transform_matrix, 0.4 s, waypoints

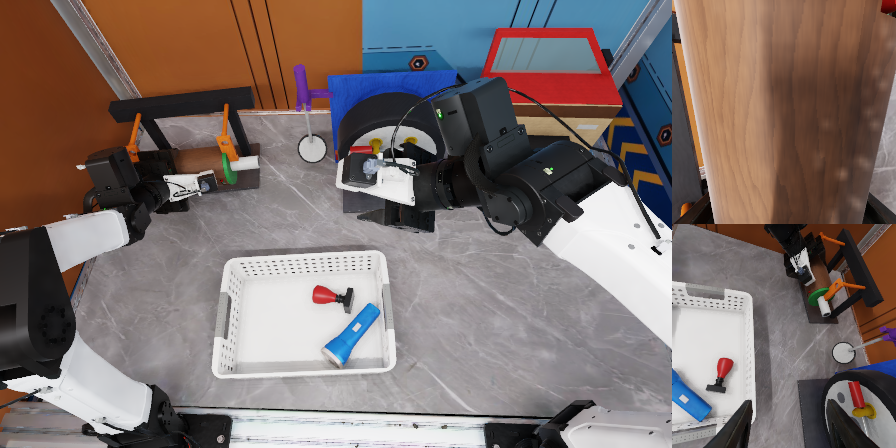R 295 -19 279, 29 74 -61, 93 -6 36, 55. L 483 370 103, 85 -6 -52, -52 -7 -85, 83. Camera -5 -11 720, 50 7 -86, 3 -100 -6
right matrix: -0.231 0.929 0.289 0.295 0.671 -0.063 0.739 -0.019 0.705 0.365 -0.608 0.279; gripper: 0.055
left matrix: -0.020 -0.523 0.852 0.483 -0.996 -0.065 -0.063 0.370 0.089 -0.850 -0.519 0.103; gripper: 0.083

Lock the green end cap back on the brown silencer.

left matrix: -0.021 -0.513 0.858 0.489 -0.996 -0.065 -0.063 0.372 0.088 -0.856 -0.510 0.110; gripper: 0.043
